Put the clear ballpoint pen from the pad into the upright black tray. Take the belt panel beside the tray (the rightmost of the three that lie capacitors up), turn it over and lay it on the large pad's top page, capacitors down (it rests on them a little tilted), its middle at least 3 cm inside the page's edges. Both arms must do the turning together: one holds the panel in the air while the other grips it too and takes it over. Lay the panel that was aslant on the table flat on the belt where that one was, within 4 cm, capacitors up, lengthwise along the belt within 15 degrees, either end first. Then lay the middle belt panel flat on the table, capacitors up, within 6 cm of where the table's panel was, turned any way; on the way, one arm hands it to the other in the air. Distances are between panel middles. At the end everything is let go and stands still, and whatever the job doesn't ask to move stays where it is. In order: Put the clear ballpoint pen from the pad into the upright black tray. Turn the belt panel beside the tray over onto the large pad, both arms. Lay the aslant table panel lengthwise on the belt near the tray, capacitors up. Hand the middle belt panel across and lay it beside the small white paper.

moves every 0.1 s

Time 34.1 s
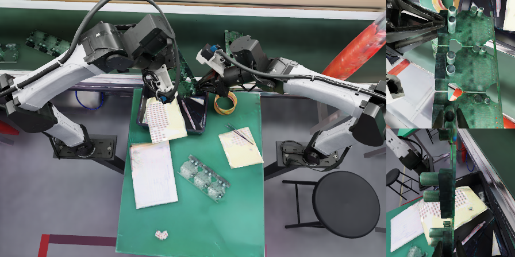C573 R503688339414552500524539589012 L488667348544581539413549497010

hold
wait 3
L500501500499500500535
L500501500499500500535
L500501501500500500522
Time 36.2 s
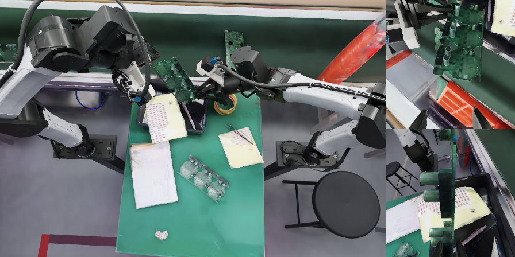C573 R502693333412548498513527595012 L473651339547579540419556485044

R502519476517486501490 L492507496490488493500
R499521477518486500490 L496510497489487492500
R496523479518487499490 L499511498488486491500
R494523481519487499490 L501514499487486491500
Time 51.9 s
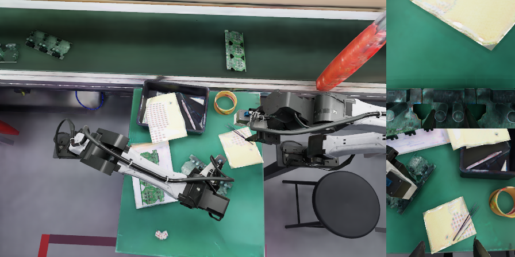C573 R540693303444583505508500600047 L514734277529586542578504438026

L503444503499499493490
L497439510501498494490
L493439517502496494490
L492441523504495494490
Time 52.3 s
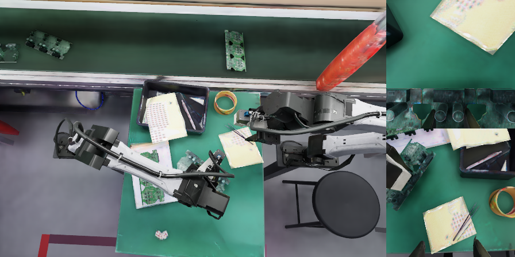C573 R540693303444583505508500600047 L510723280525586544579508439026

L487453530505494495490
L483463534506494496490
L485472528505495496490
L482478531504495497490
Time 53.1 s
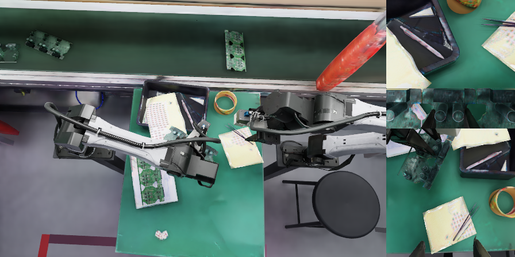C573 R540693303444583505508500600047 L499714299518584550585512449026

L479480540502495494490
L478482540501495494490
L478484540501495495490
L477485539501495495490
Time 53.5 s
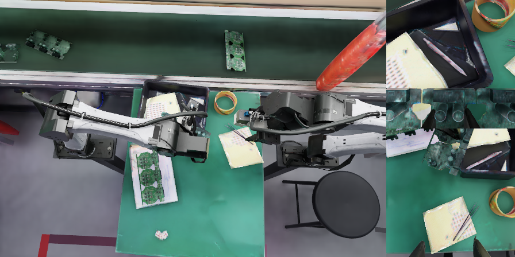C573 R540693303444583505508500600047 L492711315517584552590508457026

L477487537501495495490
L476488536501495495490
L477488536501495495490
L477489536501495495490
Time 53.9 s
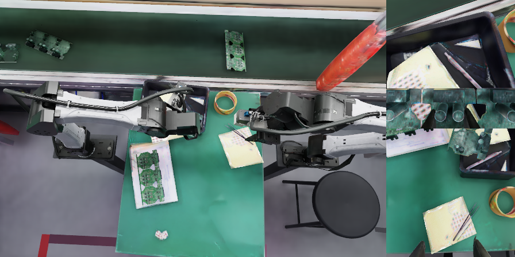C573 R540693303444583505508500600047 L485710328515583553593505465026

L476490536501495495490
L476491535502496495490
L476492535502496496490
L476492534503496496490
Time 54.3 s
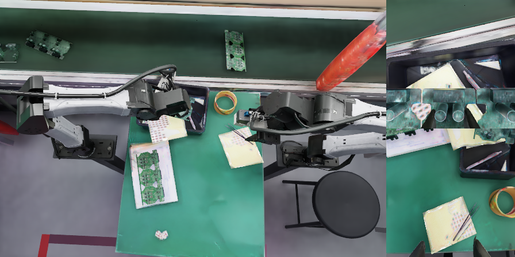C573 R540693303444583505508500600047 L478710341514583555596502472026

L476493534503496497490
L475493534503496497490
L476492534503496496490
L476493534504496496490
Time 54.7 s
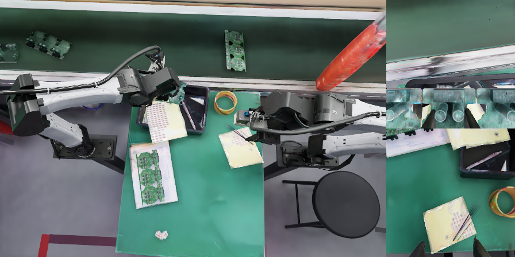C573 R540693303444583505508500600047 L472710352512581557598500480026

L476493533504496497490
L475493533504496497490
L476493533504496497490
L476494532504497498490
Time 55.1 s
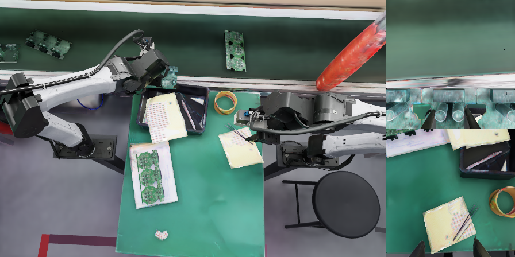C573 R540693303444583505508500600047 L464710365510579560599497488026

L477496532504497498490
L476503531503498500490
L477508530502498501490
L484509518
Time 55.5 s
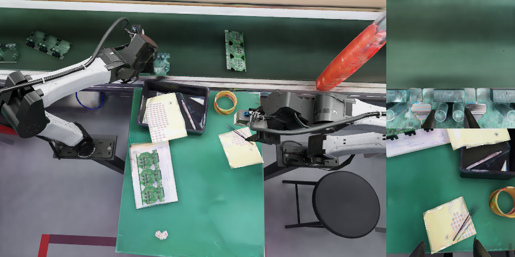C573 R540693303444583505508500600047 L456710378507577564600496495026

L484515517500501502490
L482519519499501502490
L477520526498500503490
L478519527496502503490
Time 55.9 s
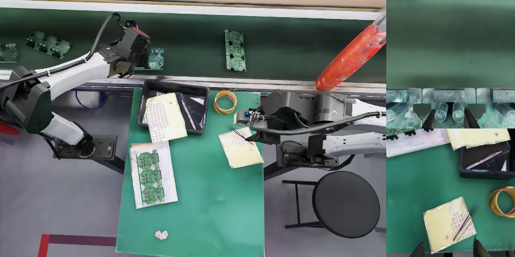C573 R540693303444583505508500600047 L449716386503578563600498497026

L480515530495503502490
L483510532495505500490
L485508534496505499490
L486509532496506499490
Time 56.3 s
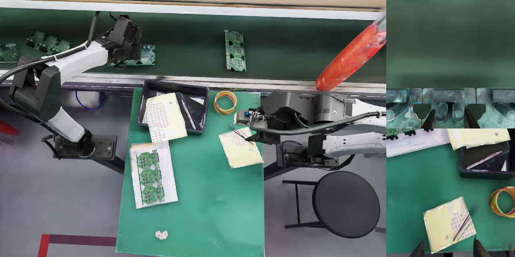C573 R540693303444583505508500600047 L440723395501583556600501498026

L493505522498506499490
L495507518499506499490
L497506519500505498490
L495508520500504498490
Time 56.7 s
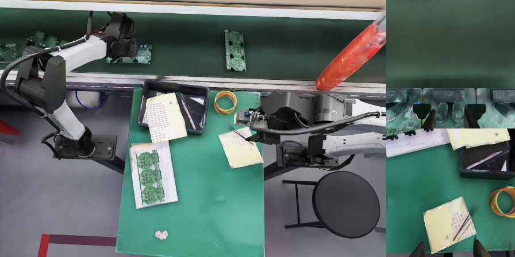C573 R540693303444583505508500600047 L437728399501586552600501495026

L497504515500503499490
L502502510501503498490
L505500508502502498490
L504502506502502498490
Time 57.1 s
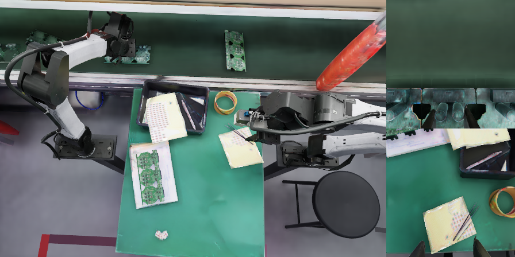C573 R540693303444583505508500600047 L435732402502587550600501493026

L502504504
L501506502
L500509499
L499512496499500500490
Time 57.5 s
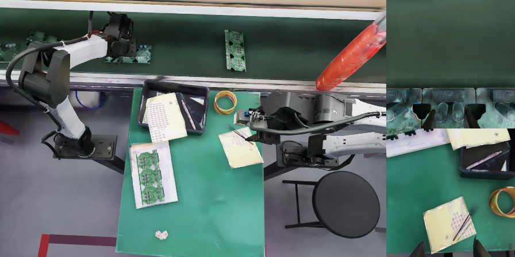C573 R540693303444583505508500600047 L436733402503586551600501493026

L499511496
L500507497
L500505498
L500505498
L500505498
L500505498
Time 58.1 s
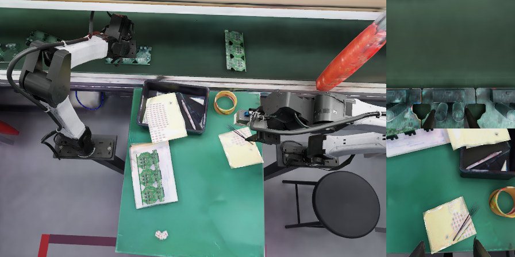C573 R540693303444583505508500600047 L436734402503586551600501493026

L500505498
L500504498
L500504498
L500504498
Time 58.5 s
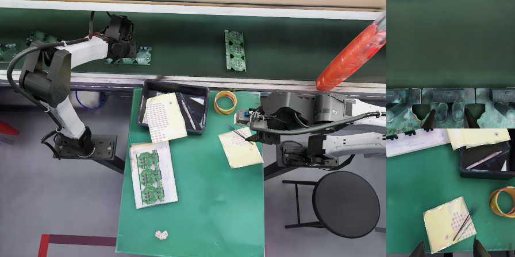C573 R540693303444583505508500600047 L436735402503586551600501493026

L500504498
L500503498
L500503498
L500502498
L500502498
L500502498
L500502498
L500502498
L500502498
L500502498
L500502498
L499502498
L499502498499500500526
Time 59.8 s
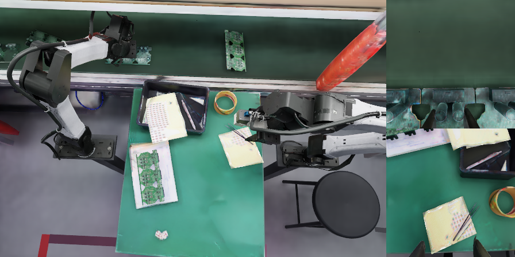C573 R540693303444583505508500600047 L436735402503586551600501493030

L500502498499500500526
L500499500500500500515
L502496502
L502496502
L502496502
L502486499
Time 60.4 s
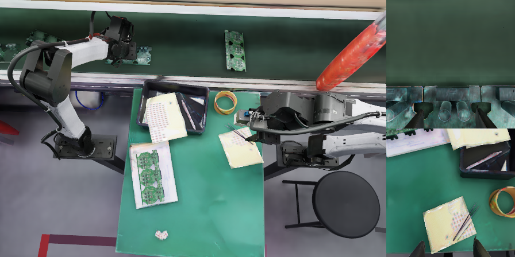C573 R540693303444583505508500600047 L435736401502587550600502494050

L502475496503500498500
L502462491504501498500
L503451487506501498500
L496450490507502497500
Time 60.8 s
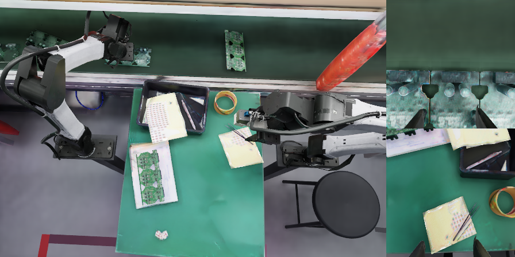C573 R540693303444583505508500600047 L433730396502589546600502493050

L490455493508503497500
L479466496507504497500
L469474498506505498500
L463479501505507500500
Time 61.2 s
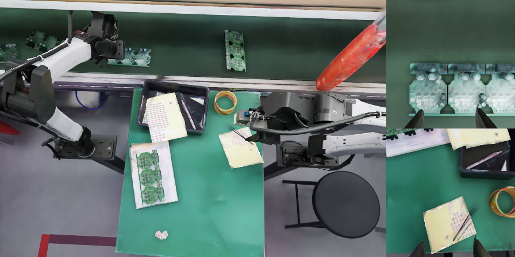C573 R540693303444583505508500600047 L426724394505588548600498492050

L464480502506509500500
L464481502506510501500
L463482502507511501500
L463482503507511501500
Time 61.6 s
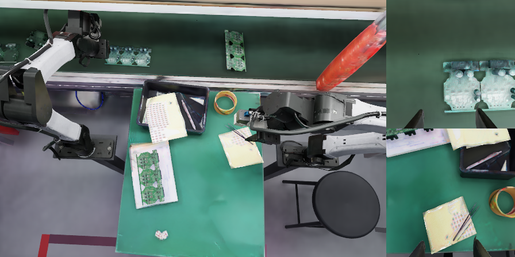C573 R540693303444583505508500600047 L414723394508588548599498488050

L463483503508512502500
L463484505508512502500
L462484506508512503500
L462481509509512503500
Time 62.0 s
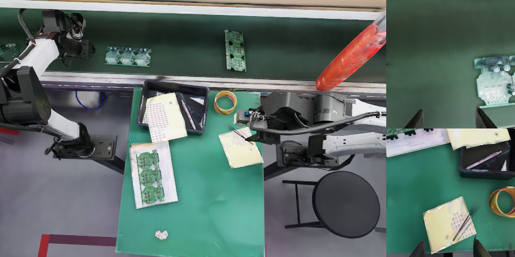C573 R540693303444583505508500600047 L398722394511587549598497482050

L462478512510512504500
L474477515510510503500
L472479514510510504500
L467483510509510503500
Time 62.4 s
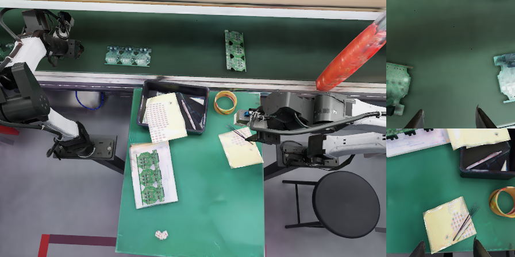C573 R540693303444583505508500600047 L388721395515584551597498476050

L458485508509510503500
L457485508510511504500
L461486508511512504500
L465487507510511503500
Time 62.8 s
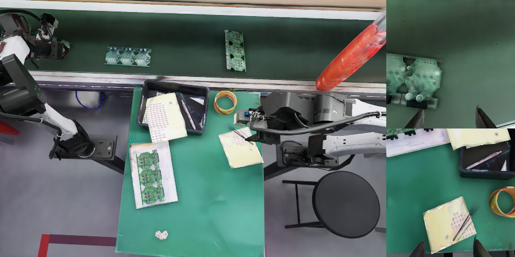C573 R540693303444583505508500600047 L374722395518583553596498471050

L475487507509510503500
L480488507509509503500
L482489507508508503500
L481490506508507502500
